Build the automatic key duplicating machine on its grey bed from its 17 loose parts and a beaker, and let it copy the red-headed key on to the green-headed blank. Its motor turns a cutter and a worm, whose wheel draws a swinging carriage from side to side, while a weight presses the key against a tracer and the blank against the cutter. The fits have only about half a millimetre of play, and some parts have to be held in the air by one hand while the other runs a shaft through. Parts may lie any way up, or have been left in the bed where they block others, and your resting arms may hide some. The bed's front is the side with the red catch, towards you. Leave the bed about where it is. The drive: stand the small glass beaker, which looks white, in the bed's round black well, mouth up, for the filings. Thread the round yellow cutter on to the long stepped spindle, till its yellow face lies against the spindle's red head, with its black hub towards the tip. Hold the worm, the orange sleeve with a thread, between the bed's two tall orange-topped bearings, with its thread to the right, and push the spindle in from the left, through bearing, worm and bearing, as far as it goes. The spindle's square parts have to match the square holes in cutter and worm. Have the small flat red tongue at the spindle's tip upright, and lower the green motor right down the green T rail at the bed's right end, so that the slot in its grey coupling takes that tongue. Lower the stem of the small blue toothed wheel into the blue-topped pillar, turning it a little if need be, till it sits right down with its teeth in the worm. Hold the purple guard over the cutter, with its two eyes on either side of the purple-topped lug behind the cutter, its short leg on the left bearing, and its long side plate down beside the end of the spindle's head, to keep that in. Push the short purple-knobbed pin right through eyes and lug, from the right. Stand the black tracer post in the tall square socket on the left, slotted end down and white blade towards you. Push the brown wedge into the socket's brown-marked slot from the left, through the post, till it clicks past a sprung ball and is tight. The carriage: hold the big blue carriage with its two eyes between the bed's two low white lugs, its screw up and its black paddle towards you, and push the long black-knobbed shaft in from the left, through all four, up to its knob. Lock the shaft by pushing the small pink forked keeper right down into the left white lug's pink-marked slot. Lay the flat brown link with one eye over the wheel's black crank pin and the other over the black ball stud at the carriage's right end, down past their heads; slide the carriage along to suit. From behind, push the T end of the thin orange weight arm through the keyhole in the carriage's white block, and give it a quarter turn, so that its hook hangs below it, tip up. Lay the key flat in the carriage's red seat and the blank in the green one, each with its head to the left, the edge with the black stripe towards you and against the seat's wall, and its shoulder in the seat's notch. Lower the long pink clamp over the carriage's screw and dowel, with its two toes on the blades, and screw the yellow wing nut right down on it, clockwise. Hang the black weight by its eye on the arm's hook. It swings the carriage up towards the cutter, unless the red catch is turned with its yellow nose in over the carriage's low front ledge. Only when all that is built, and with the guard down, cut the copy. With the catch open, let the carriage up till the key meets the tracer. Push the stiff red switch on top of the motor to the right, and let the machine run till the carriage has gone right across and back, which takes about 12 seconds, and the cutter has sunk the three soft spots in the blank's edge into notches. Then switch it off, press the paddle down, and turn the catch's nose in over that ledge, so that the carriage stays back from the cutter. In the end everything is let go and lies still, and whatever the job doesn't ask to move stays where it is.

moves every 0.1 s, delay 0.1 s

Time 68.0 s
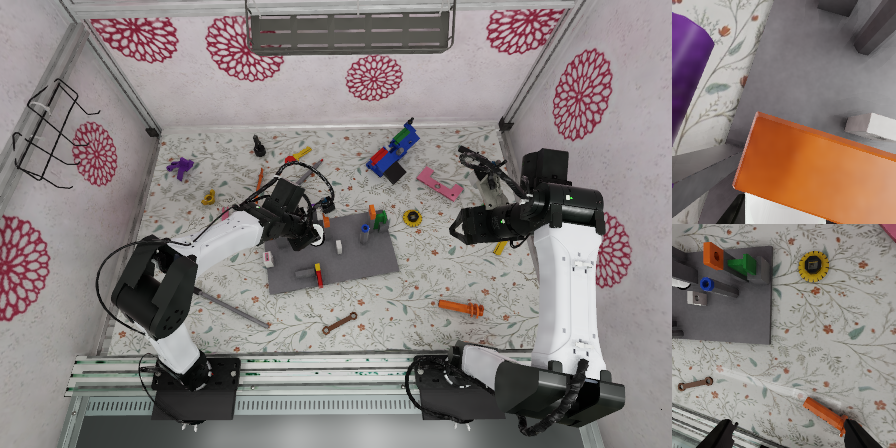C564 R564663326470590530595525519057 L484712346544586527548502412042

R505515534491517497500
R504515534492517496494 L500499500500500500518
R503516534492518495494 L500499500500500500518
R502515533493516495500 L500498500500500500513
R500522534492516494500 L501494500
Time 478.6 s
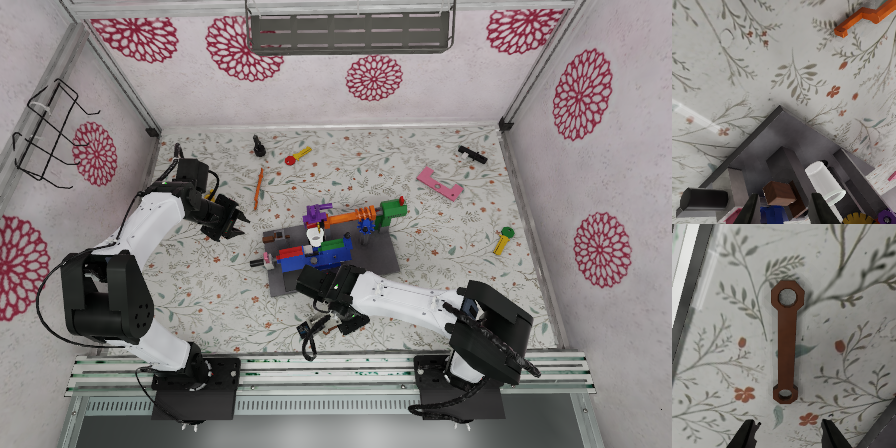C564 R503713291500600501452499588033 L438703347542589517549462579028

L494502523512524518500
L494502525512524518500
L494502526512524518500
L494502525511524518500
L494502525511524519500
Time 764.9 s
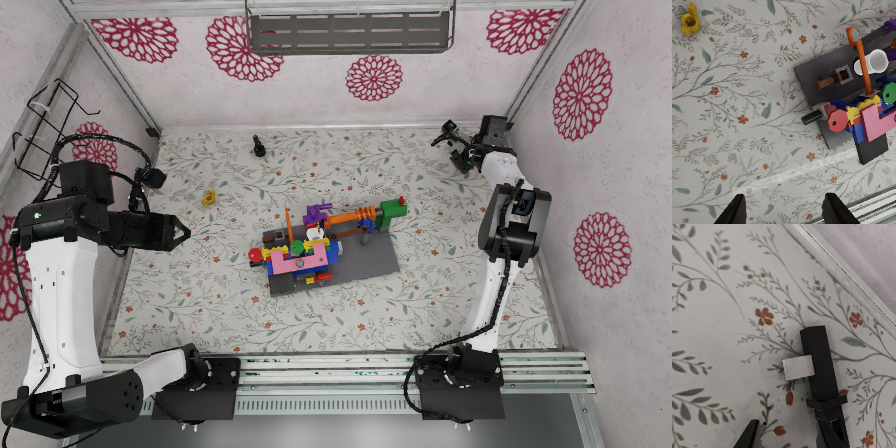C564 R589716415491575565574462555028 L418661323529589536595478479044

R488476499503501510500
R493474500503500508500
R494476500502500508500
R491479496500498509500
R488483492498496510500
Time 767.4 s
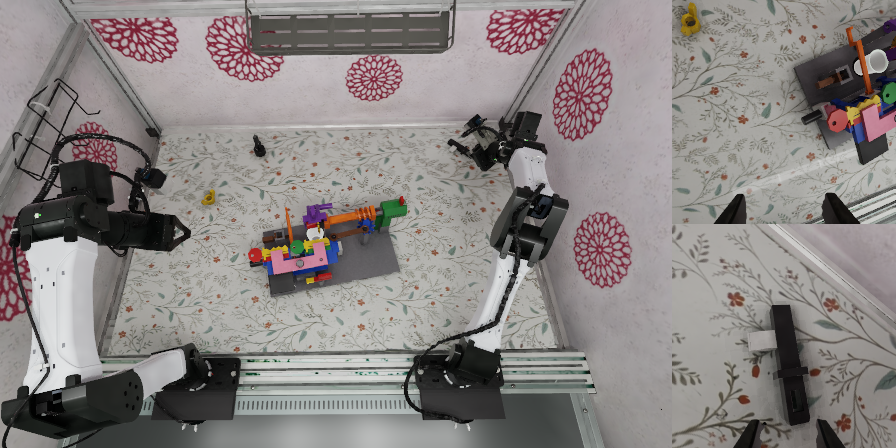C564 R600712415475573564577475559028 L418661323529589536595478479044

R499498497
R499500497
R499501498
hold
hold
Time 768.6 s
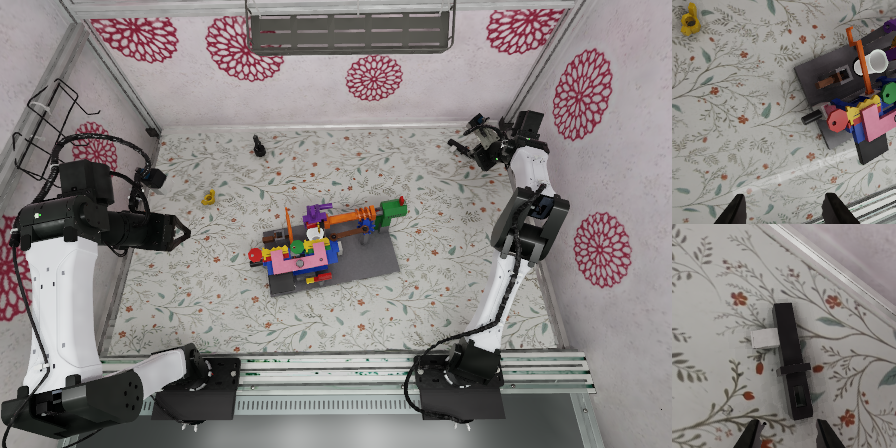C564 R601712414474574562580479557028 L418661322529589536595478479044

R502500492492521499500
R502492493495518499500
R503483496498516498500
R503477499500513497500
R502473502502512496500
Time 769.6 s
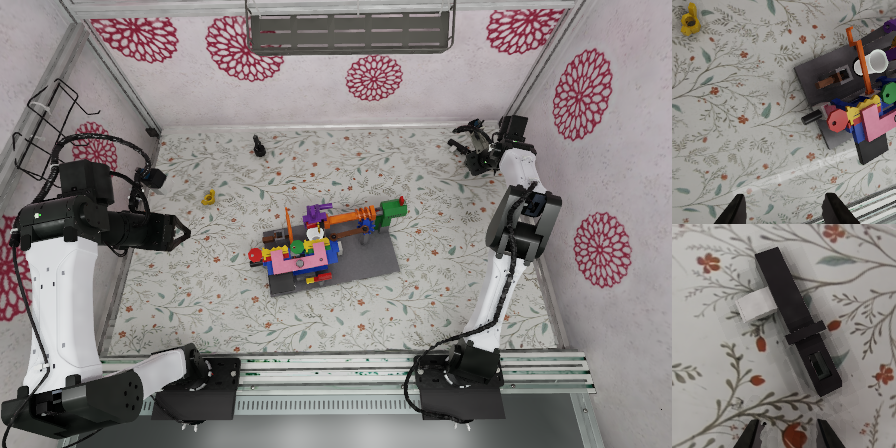C564 R601720410489583555593489536028 L418661322529589536595478479044

R501475502503510496500
R501475501503510496500
R502474502503511496500
R502474501503515497500
R501474501503519497500
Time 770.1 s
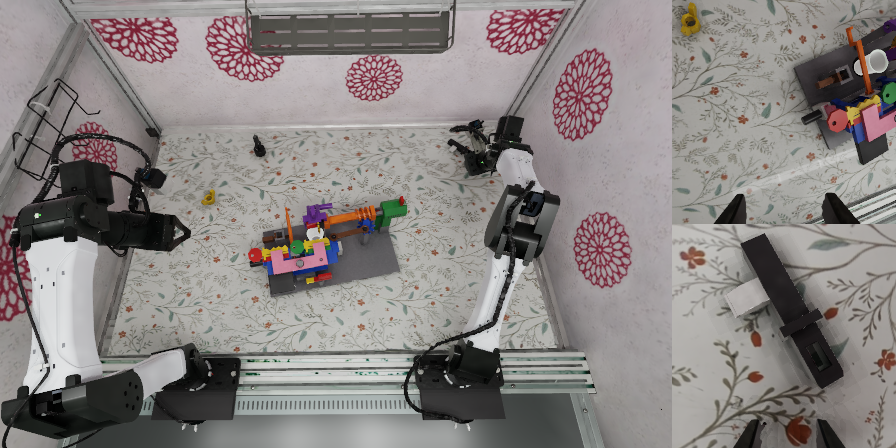C564 R601721410494584553595489528028 L418661322529589536595478479044

R499474501503521497500
R498473502503523497500
R499472503504525497500
R500472501505527497500
R498470501506530497505
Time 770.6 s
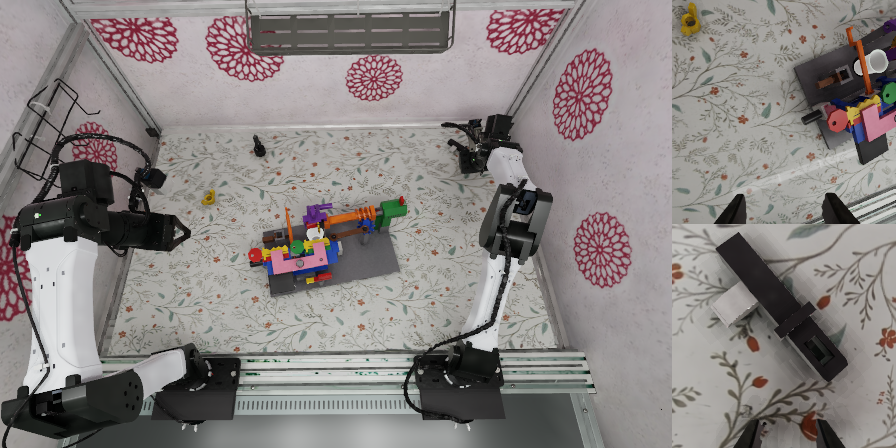C564 R599721409505586550599490507028 L418661322529589536595478479044

R496468502508532498505
R493465504510532498500
R491464504512533498500
R491463504514533498500
R491461504515533498500
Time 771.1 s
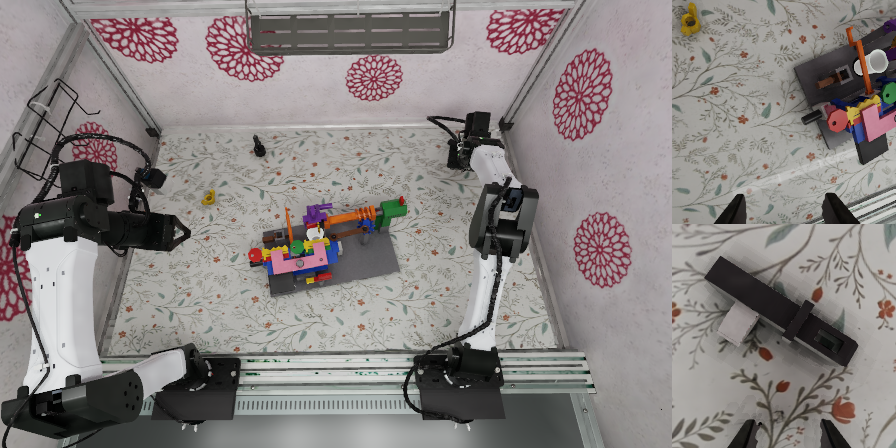C564 R593720410520585548597491476032 L418661322529589536595478479044

R491461505516531498500
R491460507517530497500
R493461508517525497500
R496462509516521497500
R499466508515518497500
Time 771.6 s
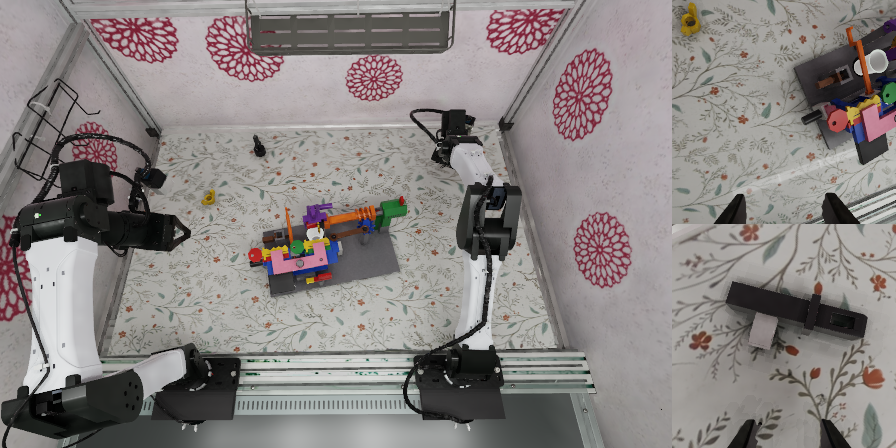C564 R586717411533581548586495449032 L418661322529589536595478479044

R502468509515517497500
R502474513515518496500
R500479516516518496500
R500484515514515496500
R502497509508512496500
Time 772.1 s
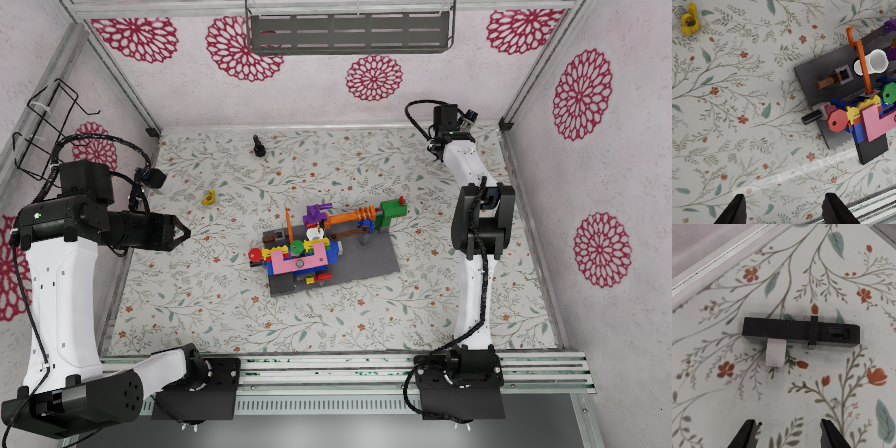C564 R585712415541575552577502436032 L418661322529589536595478479044

R504503506505509496500
R506501506505507496500
R505500505504506496500
R505497507504505496500
R505498508505505496500
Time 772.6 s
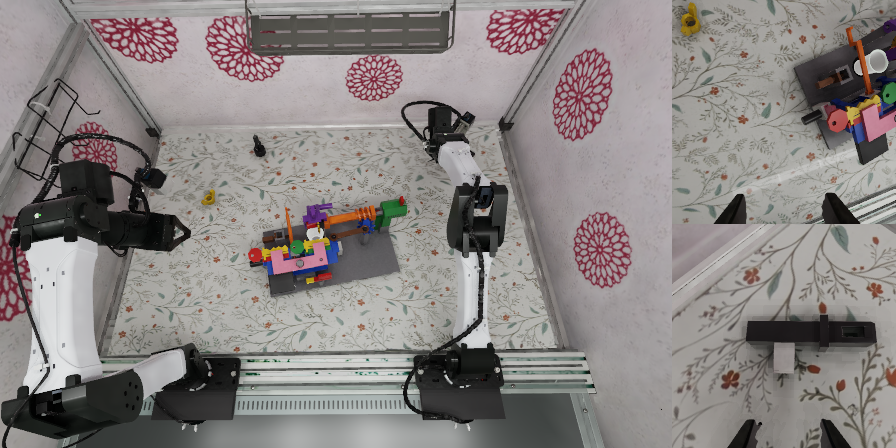C564 R584716417543574552574504433032 L418661322529589536595478479044

R505497505504505496500
R505496503504505496500
R505493503504505495500
R505491503504505495500
R505490503505505496500
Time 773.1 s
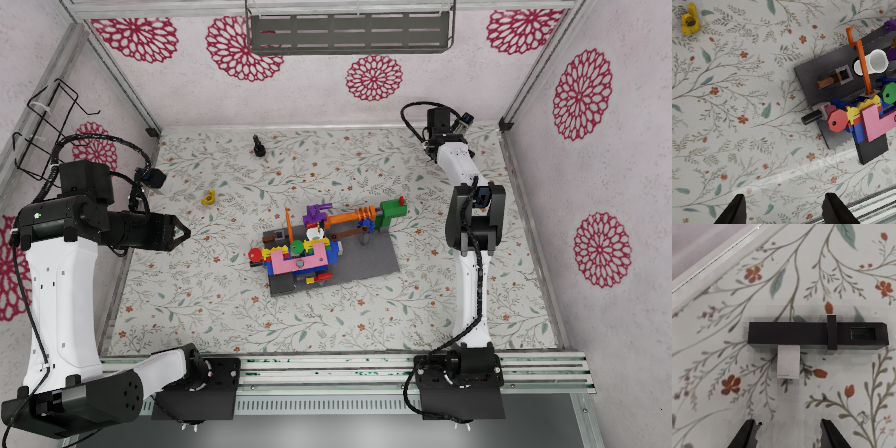C564 R584717418543574552574504433032 L418661322529589536595478479044

R505491502504505496500
R503492502504504496500
R502494501503503497500
R500496501502502498500
R500498500
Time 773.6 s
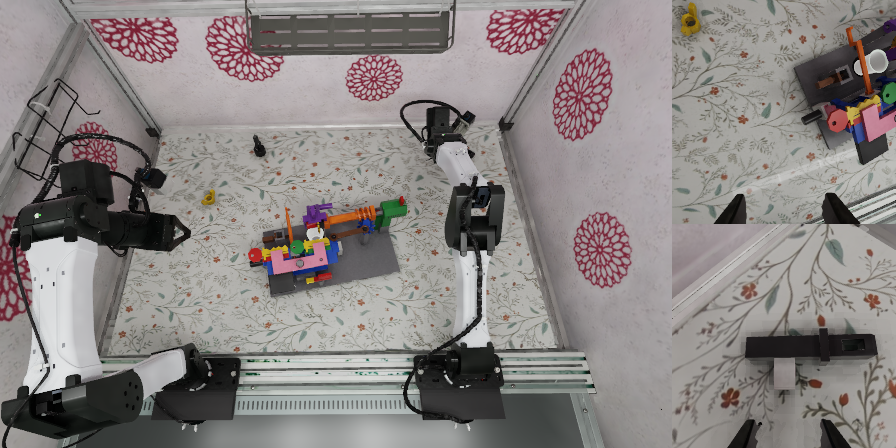C564 R585716418547571553571504430032 L418661322529589536595478479044

hold
hold
hold
R505507504499500499500
R510513507
R511514508498500498500
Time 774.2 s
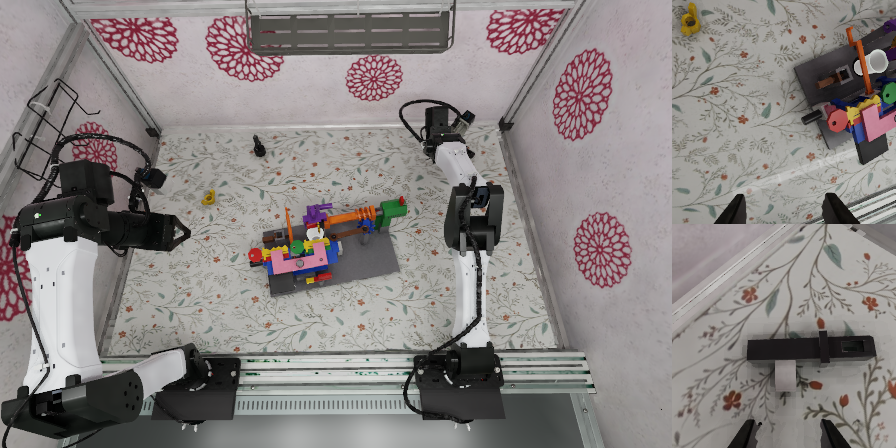C564 R585715419548570553571504429032 L418661322529589536595478479044

R510516507498499498500
R511514506498499498500
R511509504
R512507506
R512506506
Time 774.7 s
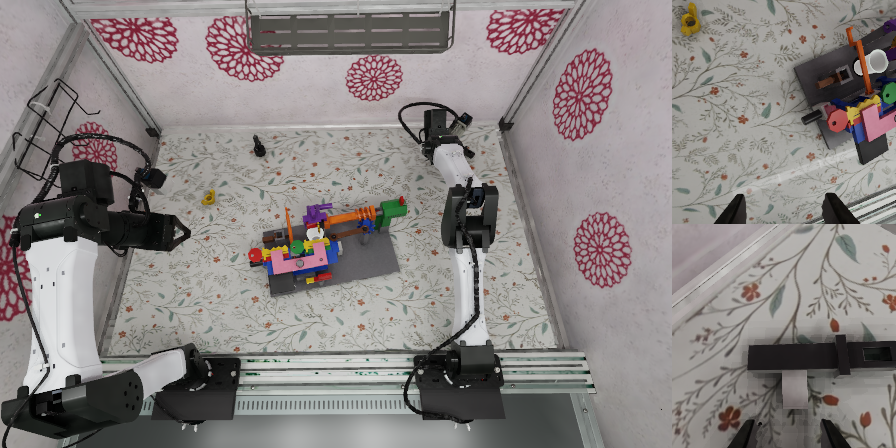C564 R586720422549570553571503430032 L418661322529589536595478479044

R512507506
R512509504
R511509504
R511509505
R509507503
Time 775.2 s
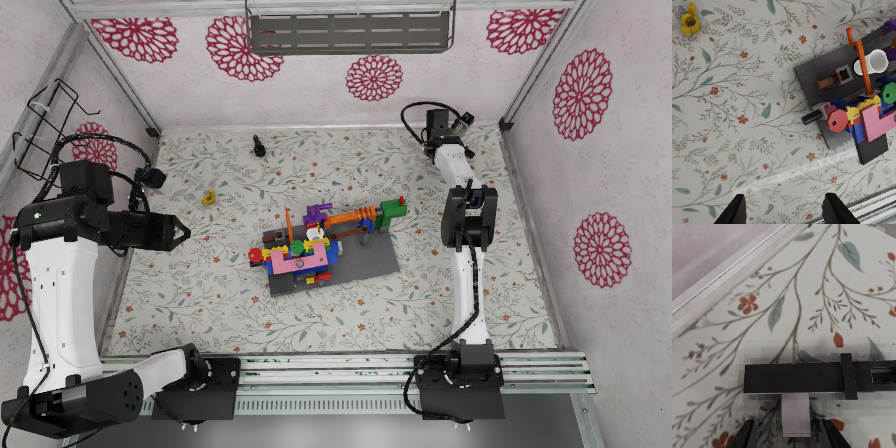C564 R588722424550568554571504429032 L418661322529589536595478479044

R508507500497499500500
R506507497496499500500
R506506498496499500500
R505506497496499500500
R505507497496499500500
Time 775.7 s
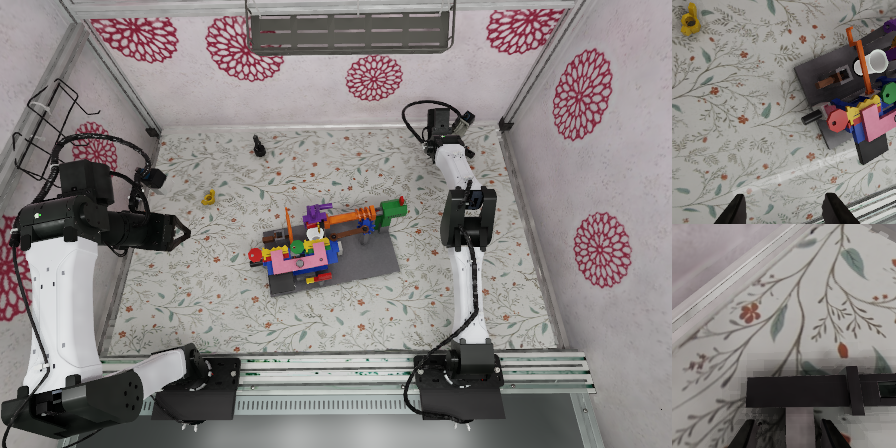C564 R589722426550568554570505429032 L418661322529589536595478479044

R505507496497499500500
R503505498
R500503499
R498503500
R497503500
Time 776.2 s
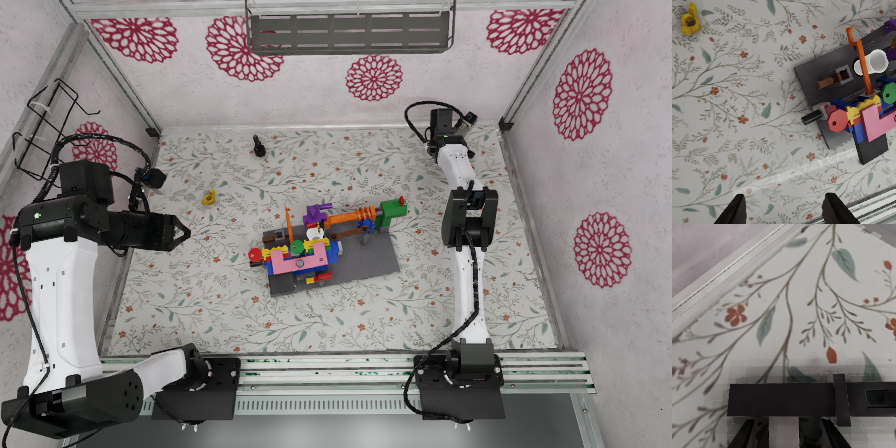C564 R591723425550569552570502429032 L418661322529589536595478479044

R497503500
R498503499
R498502499
R499502499
R499498501
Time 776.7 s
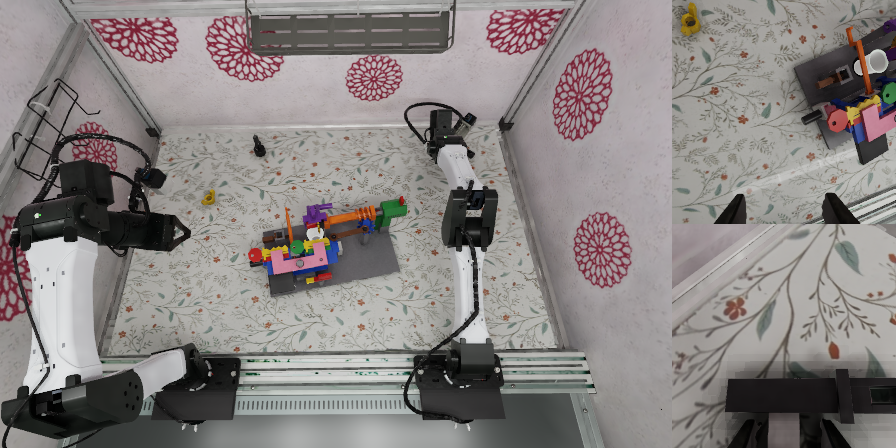C564 R591724425550569552571502430032 L418661322529589536595478479044

R499499501
R499499500
hold
hold
hold
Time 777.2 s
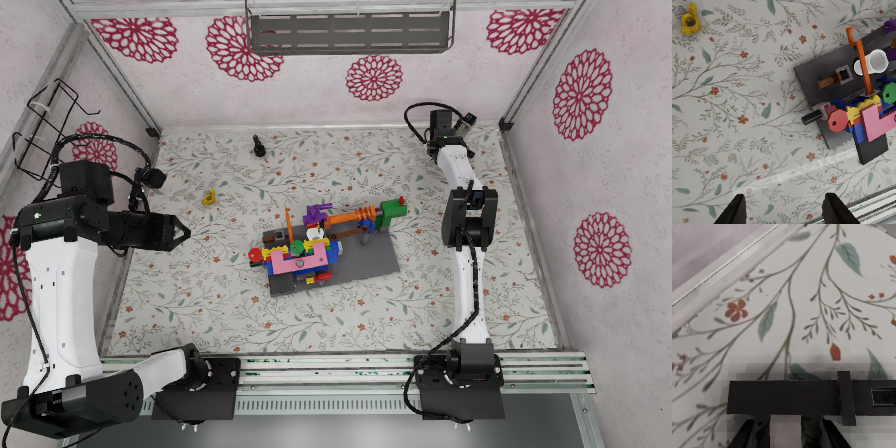C564 R591724425550569553571503430032 L418661322529589536595478479044

hold
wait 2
R499499499499500500468
R499499499499500500468
R500499499499500500486
R500499499499500500486
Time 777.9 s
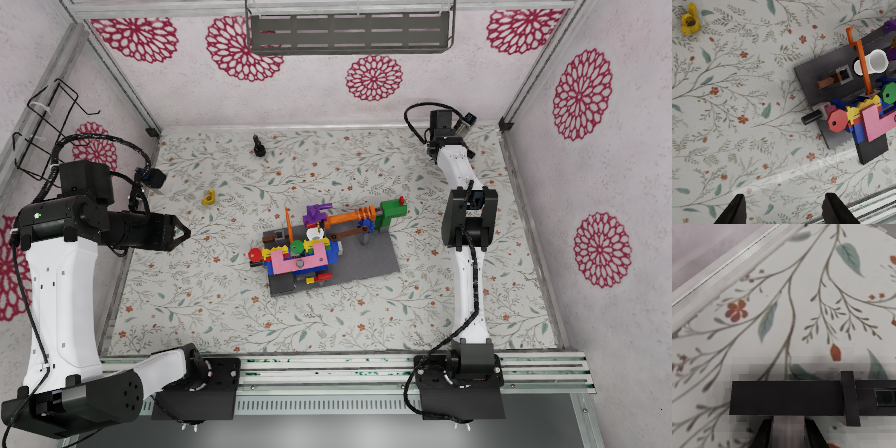C564 R591724425550569553571503430015 L418661322529589536595478479044

R500499499499500500486
hold
hold
hold
hold
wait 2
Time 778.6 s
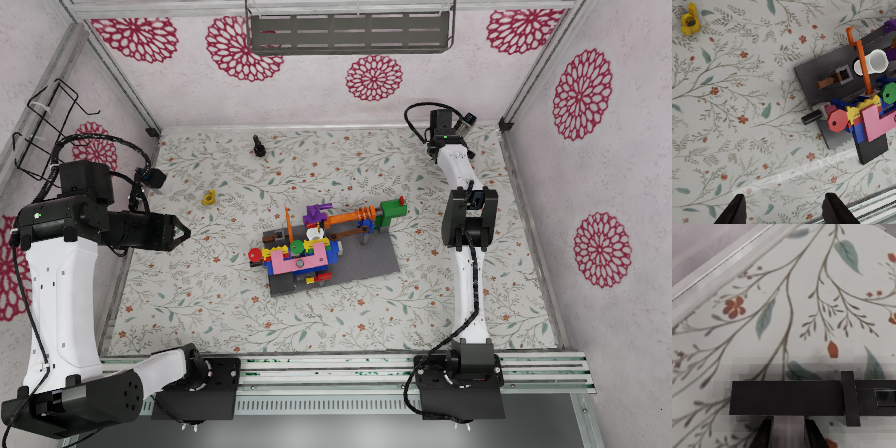C564 R591724424550570552571502430015 L418661322529589536595478479044

R500499502
R500499502
R500499502
R501499503
R500499503
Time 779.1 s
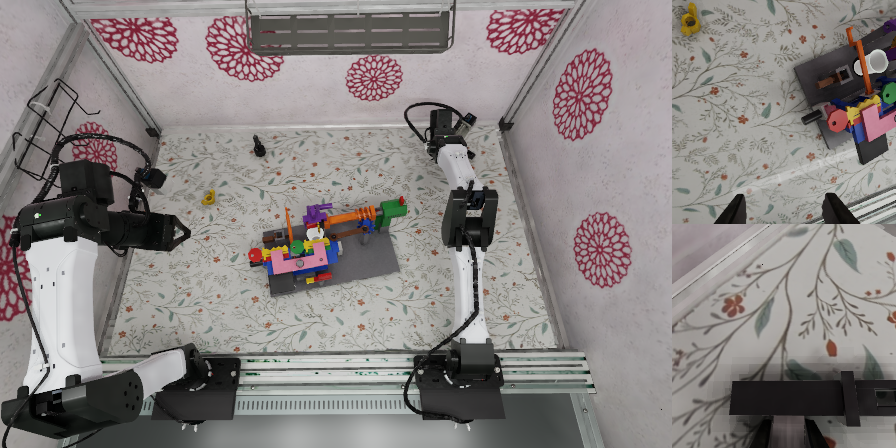C564 R591724424550570551571501430015 L418661322529589536595478479044

R500499503
R500500502
R501501502
R501501502
R500496498499500500490
